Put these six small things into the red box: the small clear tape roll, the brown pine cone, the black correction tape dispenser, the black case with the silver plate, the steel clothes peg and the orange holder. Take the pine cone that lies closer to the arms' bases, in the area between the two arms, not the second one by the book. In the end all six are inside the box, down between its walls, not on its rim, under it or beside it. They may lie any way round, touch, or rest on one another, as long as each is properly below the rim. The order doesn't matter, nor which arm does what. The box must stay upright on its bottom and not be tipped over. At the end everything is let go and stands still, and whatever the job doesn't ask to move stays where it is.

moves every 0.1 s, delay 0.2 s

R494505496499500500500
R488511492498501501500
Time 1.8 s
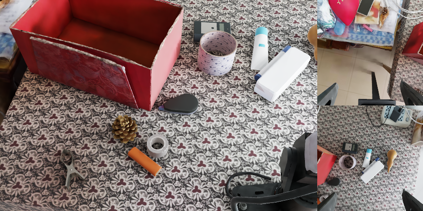C555 R564569366496589546600501506092 L385567352495588547600501507092

R476520483497502502500
R467523477498504503500
R459529471496508504500
R456534469494512505500
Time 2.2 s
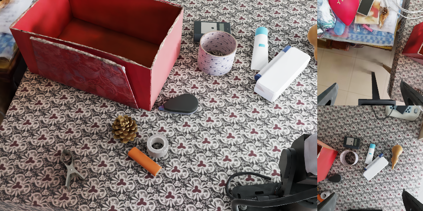C555 R557576361494591541600503509092 L385567352495588547600501507092

R456538468492516506489
R457539468491520507489
R457539469491523507479
R456539469491524508484
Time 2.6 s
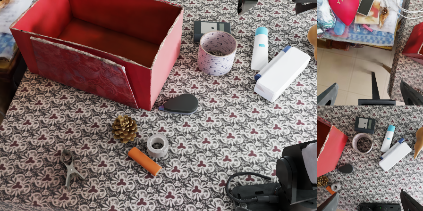C555 R540590349492595530600507504081 L385567352495588547600501507092

R456540469491525508487
R456541469490526508494
R455542469490526507500
R455544468488525506500
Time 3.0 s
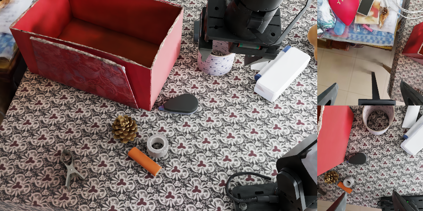C555 R524604338490597520599512488060 L385567352495588547600501507092

R457544468489523506500
R460543469489521506500
R468538473490517504500
R475534476491514503500
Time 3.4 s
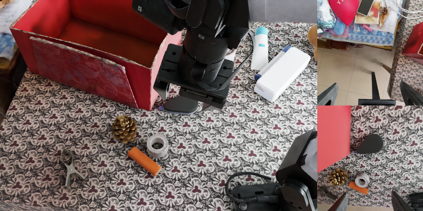C555 R507621327488599512594515469060 L385567352495588547600501507092

R483526483494511502500
R489520487495508502500
R494511492497506501500
R497505495498503501500
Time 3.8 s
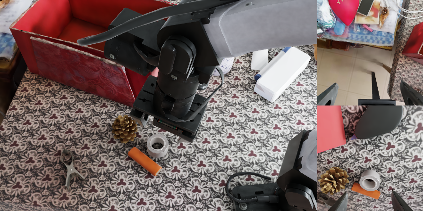C555 R502630323487599508590515460060 L385567352495588547600501507092

R497502496
R497501497
R497501497
R497501497
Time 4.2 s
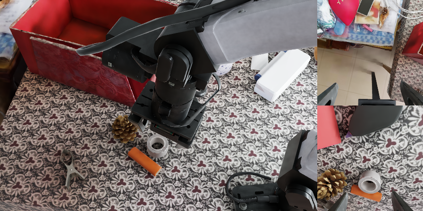C555 R501631322487599507590515458060 L385567352495588547600501507092

R497501497
R497501497
R498501497
R497501497
R498500497
R498500498
R498500498
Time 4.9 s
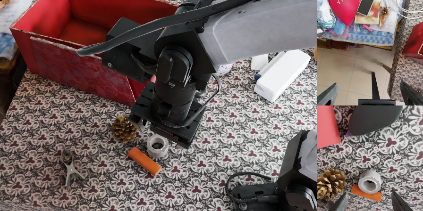C555 R501631322487599507589515458060 L385567352495588547600501507092

R498500498
R498500498
R498500498
R498500498
R498500498
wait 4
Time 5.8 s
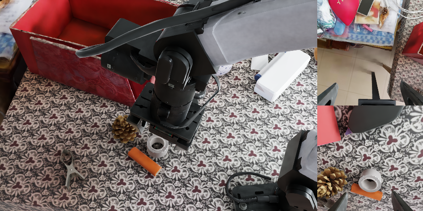C555 R501631322486599507589515458060 L385567352495588547600501507092

R500506500
R500510501
R502513500
R502510500
R502508500
R501508500
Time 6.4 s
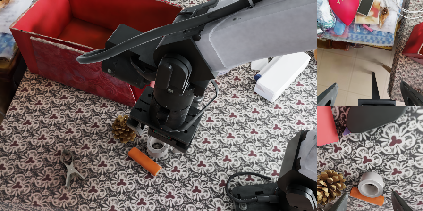C555 R500634322486599507589516458060 L385567352495588547600501507092

R502509500
R502510500
R502507500
R502504500
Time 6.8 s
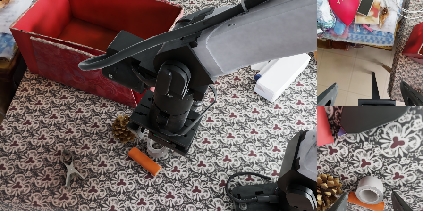C555 R500637322486599507589516458060 L385567352495588547600501507092

R502501501
hold
hold
R501500501500500499460
R501500501500500499460
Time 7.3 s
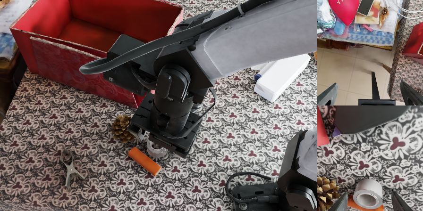C555 R500637322486599507589516458060 L385567352495588547600501507092

R501500501500500500460
R501500501500500500461
R501499501500500500461
R497485504501499502490
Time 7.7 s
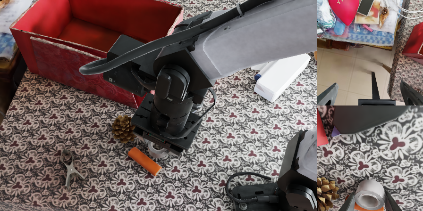C555 R501638322486599507589515458040 L385567352495588547600501507092

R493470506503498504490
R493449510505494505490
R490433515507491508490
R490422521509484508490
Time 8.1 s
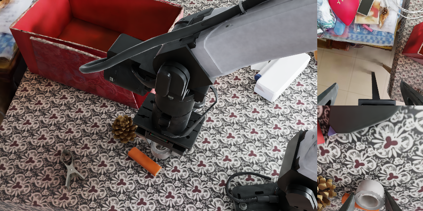C555 R502633321489599505590513459040 L385567352495588547600501507092

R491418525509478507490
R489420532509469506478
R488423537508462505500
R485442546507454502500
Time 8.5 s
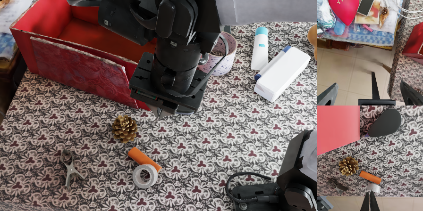C555 R501606329483598508596518479000 L385567352495588547600501507092

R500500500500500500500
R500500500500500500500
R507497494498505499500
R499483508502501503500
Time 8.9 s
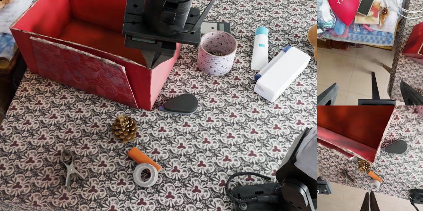C555 R500602332484599505598516493000 L385567352495588547600501507092

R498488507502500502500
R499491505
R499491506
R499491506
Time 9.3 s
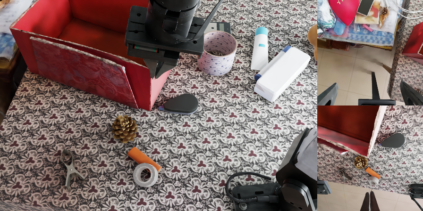C555 R500600333483598505598517492000 L385567352495588547600501507092

R499491505
R499493504
R500497501501500501500
R500500500500500500500
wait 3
R501500501
hold
R500506493501489499500
R498513486501478498500
R497518480503463497500
R496517477504452498500
R496515478504447498514
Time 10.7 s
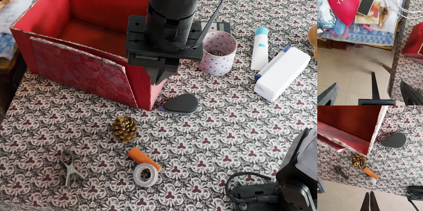C555 R499605330485599503599514507000 L385567352495588547600501507092

R496512479504444499513
R496511481504445499531
R496511482504445499522
R497512484504447499530
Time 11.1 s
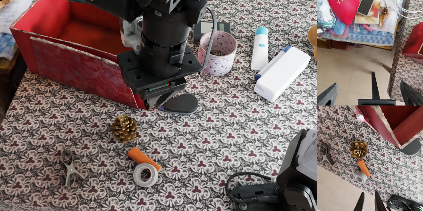C555 R499610324488599499583511555024 L385567352495588547600501507092

R497512485504449498520
R497512485503451498520
R497511486503452498512
R498511487503454498506
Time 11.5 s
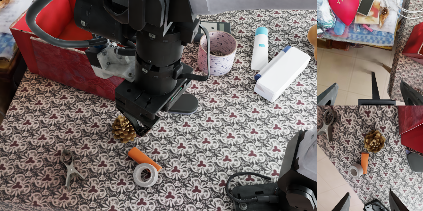C555 R498614320491600496546507588059 L385567352495588547600501507092

R498511488503456498500
R498511489503458498500
R499511490504459498500
R499511491504461498500
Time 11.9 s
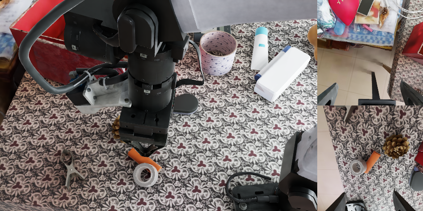C555 R497618316495600494505506600064 L385567352495588547600501507092

R499511491504462498500
R499511492504464498500
R500511492503465498500
R500511492503467498500
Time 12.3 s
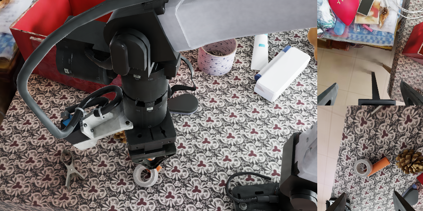C555 R496622313498600496465503594064 L385567352495588547600501507092

R500512491503468498500
R500513492503470498500
R500514493503471498500
R500509496502479498500
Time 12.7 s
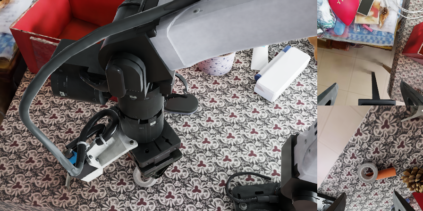C555 R496625310500600497442502581065 L385567352495588547600501507092

R501505498502487498500
R501501500501493499500
R500500500501495500500
R500500500501497500500
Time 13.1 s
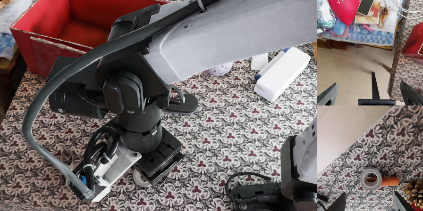C555 R496628309502600498430503572065 L385567352495588547600501507092

hold
R500509501
R499516501
R501519501
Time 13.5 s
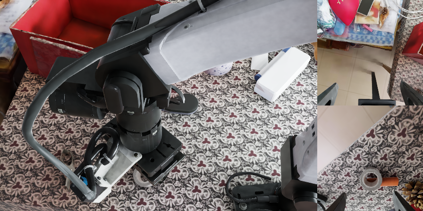C555 R495628309501600499430502571065 L385567352495588547600501507092

R502515501501498498500
R502512501
R501510501
R501510500
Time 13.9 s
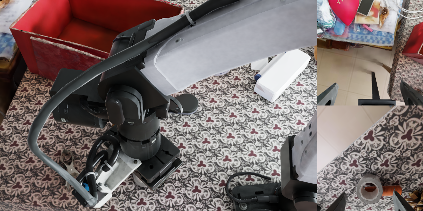C555 R495634310501600499430502571065 L385567352495588547600501507092

R502509500
R502509500
R501509500
R501507500
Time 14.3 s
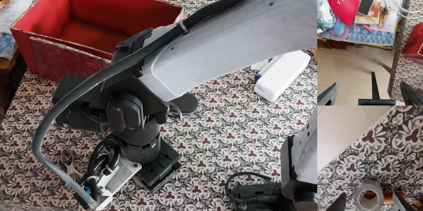C555 R495637310501600499430502571065 L385567352495588547600501507092

R501504500
hold
hold
hold
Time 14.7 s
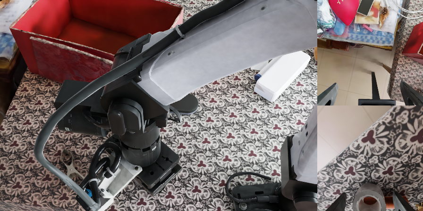C555 R495638310502600499430502571065 L385567352495588547600501507092

R501501500501498499460
R501501500500498500460
R500500500500498500460
R500500500500499500461
R501500500500499500461
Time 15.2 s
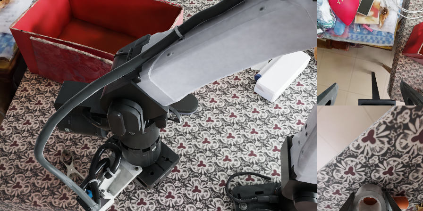C555 R495638310502600499429502570039 L385567352495588547600501507092

R501500500500499500461
R495486500500500502490
R490472501501501505490
R488453506501504508490
R485437512501507511490
R485427525502511513490
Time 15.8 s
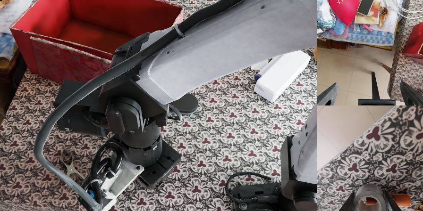C555 R496634310504600499429504570039 L385567352495588547600501507092

R487425536502515514490
R488430547502518514490
R490435553502519515490
R491444558502521515490
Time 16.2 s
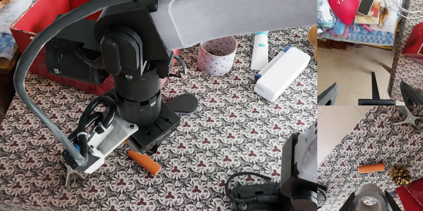C555 R494614319496600501439497579039 L385567352495588547600501507092

R493451561501522514490
R491465564499525513490
R490477567497526512490
R489492566496528513490
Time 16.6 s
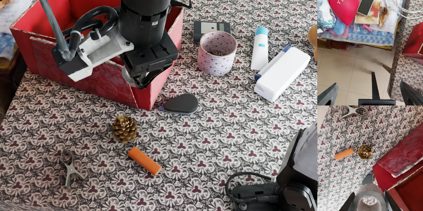C555 R492599341483598508463487592039 L385567352495588547600501507092

R486500566497530514490
R482516559498531515490
R479529553498531514490
R480543542497530512490
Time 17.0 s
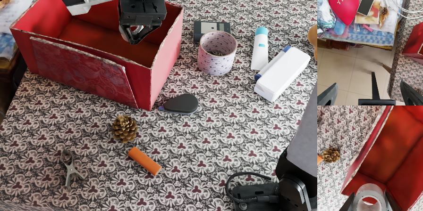C555 R489602363475596514493484598039 L385567352495588547600501507092

R484558534494528509490
R488562526494525507490
R492561522495523506490
R498553515495519504490
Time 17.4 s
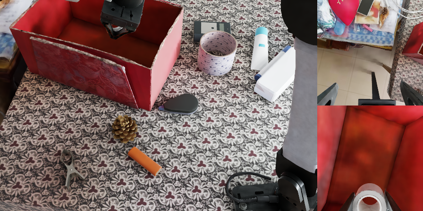C555 R479621378467591523523483596039 L385567352495588547600501507092

R502547510496516502490
R504535507497512501490
R505527505498510501490
R505514503498507501490
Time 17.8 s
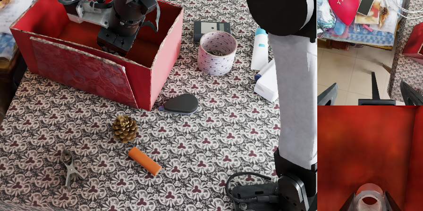C555 R478635380468591525534486593039 L385567352495588547600501507092

R505507503499505500490
R505504503499504500517
R505504502499503500517
R505504502499503500515
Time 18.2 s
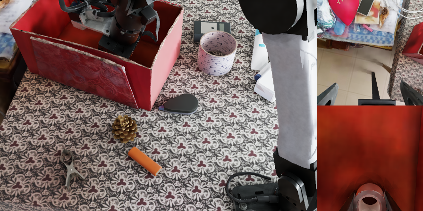C555 R478638380468591526537487592040 L385567352495588547600501507092

R504505498497502500500
R504505498497502500500
R504505498497502500500
R502503496497502500500
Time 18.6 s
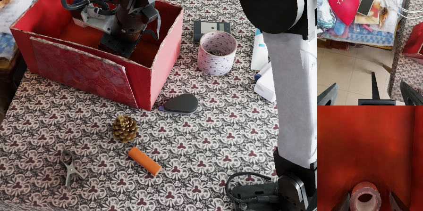C555 R478638382468591528539486591055 L385567352495588547600501507092

R499501494
R499501495
R500501496
R500501496
R500501496
R500501496
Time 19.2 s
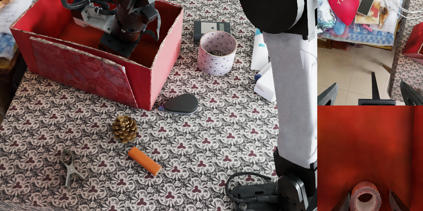C555 R478638382468591528540486591055 L385567352495588547600501507092

R499500497
R499500497
R499500497
R496482500501498502500
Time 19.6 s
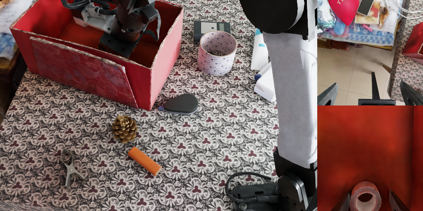C555 R478638382468591527541487590055 L385567352495588547600501507092

R493464504503498504500
R497444502504497505500
R500424503506496508500
R508405505508494511500
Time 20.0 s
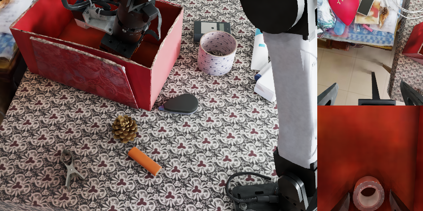C555 R481637378472594522540491591055 L385567352495588547600501507092

R517397505508492513500
R533406506506490513505
R542416506504488512505
R549435511502485513511
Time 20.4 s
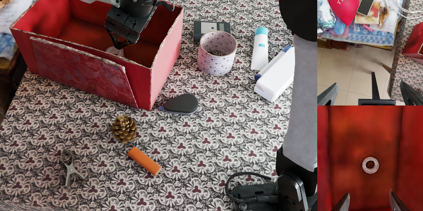C555 R491611376467593517536496593058 L385567352495588547600501507092

R551449516502483514509
R554472523502481515507
R554490528502480516500
R552513532503480515500
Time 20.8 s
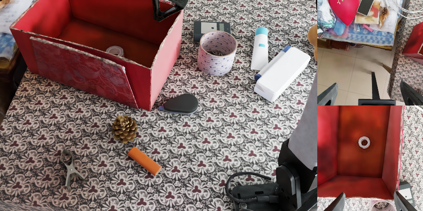C555 R513601380458590506529507595070 L385567352495588547600501507092

R549528534504480514500
R544531532506482512500
R541531533509484511500
R533527529510487510500
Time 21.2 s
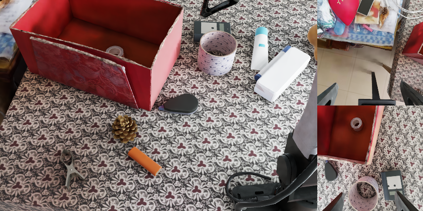C555 R531614389448585495517516597070 L385567352495588547600501507092

R527525525509490508500
R517517520509492506500
R511511518509494505500
R506501516509496504500
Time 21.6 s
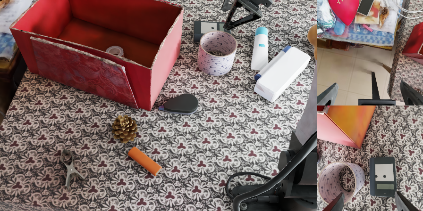C555 R539625392444582490509518598070 L385567352495588547600501507092

R504496514508497503500
R504497513507498502500
R504497513507499501500
R505497512506499501500
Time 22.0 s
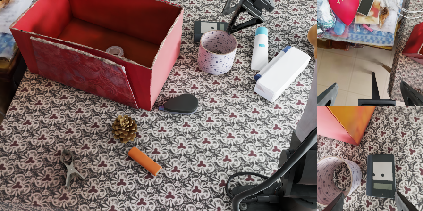C555 R540626393442581491505515599071 L385567352495588547600501507092

R505498512506499501500
R505497512506499501500
R505498511506500501500
R505498511506500501500
R504490511505500501500
